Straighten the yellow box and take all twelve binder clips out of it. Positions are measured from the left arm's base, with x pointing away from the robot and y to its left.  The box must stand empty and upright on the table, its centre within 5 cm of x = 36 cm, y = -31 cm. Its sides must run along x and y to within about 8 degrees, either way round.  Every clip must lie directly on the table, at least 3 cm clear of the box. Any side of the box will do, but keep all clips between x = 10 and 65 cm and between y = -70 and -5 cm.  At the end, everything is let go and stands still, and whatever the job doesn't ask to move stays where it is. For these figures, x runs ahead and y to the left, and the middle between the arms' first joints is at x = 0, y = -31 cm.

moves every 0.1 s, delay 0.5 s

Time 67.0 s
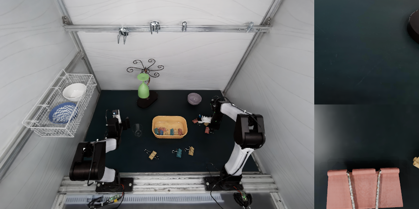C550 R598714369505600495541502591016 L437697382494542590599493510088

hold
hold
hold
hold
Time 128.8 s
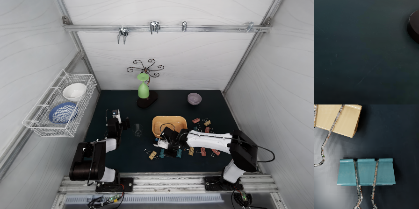C550 R515705327472596507531502595037 L437697382494542590599493510088

R583452485489519493515
R567459485490514494515
R553466485491509495507
R530479484493503497500
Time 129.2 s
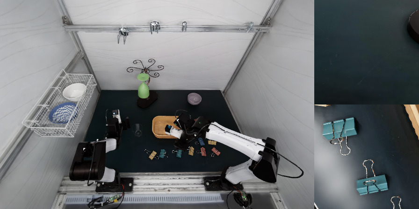C550 R534684331475596510548503588063 L437697382494542590599493510088

R515488484495499499500
R506492486496497501500
R502492489498497502500
R501492491499497502500
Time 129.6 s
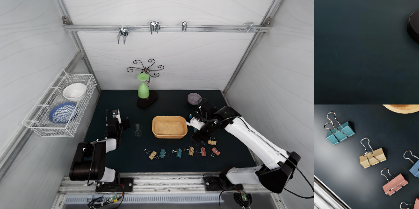C550 R558671333483598509569505572086 L437697382494542590599493510088

R500492493500497502500
R500492494500498502500
R500493496
R500496497
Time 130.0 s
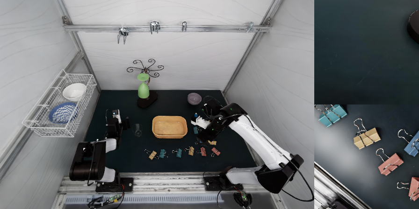C550 R563668331487599504571506570088 L437697382494542590599493510088

hold
hold
hold
hold
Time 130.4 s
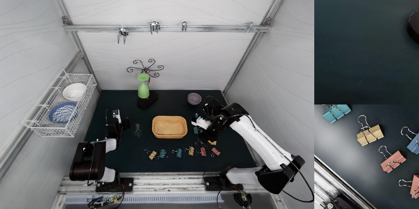C550 R563667329486599503569508572088 L437697382494542590599493510088

hold
hold
hold
hold
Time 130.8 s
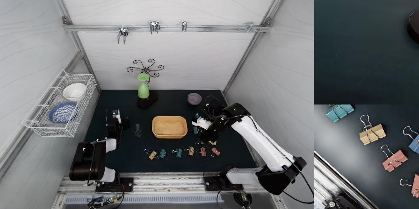C550 R564666329485599503569508572088 L437697382494542590599493510088

hold
hold
hold
hold
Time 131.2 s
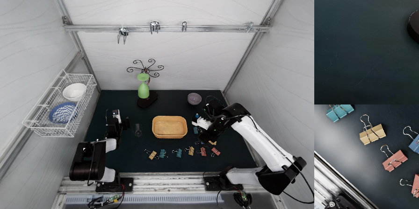C550 R564666329485599503569508572088 L437697382494542590599493510088

hold
hold
hold
hold
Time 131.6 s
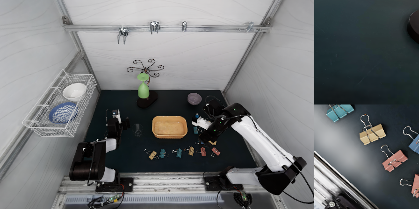C550 R564666329485599503569508572088 L437697382494542590599493510088

done
